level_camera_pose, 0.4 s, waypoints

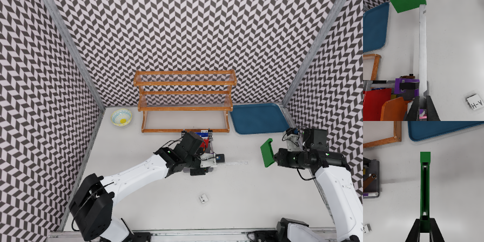R 375 700 375, -17 84 51, 97 23 -6, 13. L 99 712 357, 67 70 24, 1 32 -95, 10. Camera 875, -2 77 64, 100 2 0
R594675344483584551597523494013 L525678339567570524501532405010

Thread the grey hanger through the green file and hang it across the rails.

R581675336463584541593530521000 L508672337576560526487553416000
